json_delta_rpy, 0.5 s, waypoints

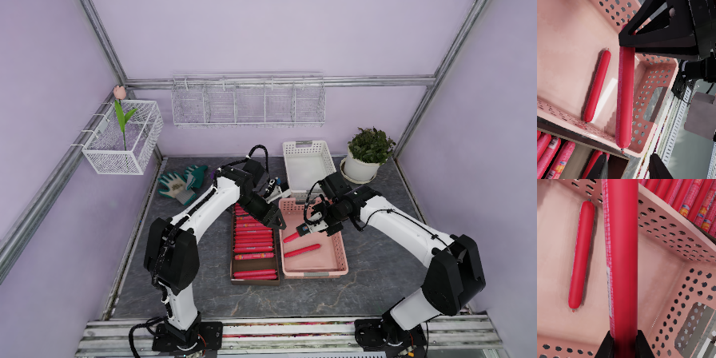R 296 -95 126, 18 36 -92, 84 43 33, 16. L 274 23 176, -22 -68 -70, -65 -43 62, 32. Camera -113 67 870, 64 -1 -77, -2 -100 0

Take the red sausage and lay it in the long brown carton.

{"right": {"position": {"x": 3.0, "y": 31.8, "z": 34.5}, "rotation": {"roll": 10.3, "pitch": -20.6, "yaw": 10.3}, "grip": 0.10}, "left": {"position": {"x": 1.7, "y": -20.7, "z": -2.6}, "rotation": {"roll": -3.4, "pitch": 8.8, "yaw": 6.7}}}
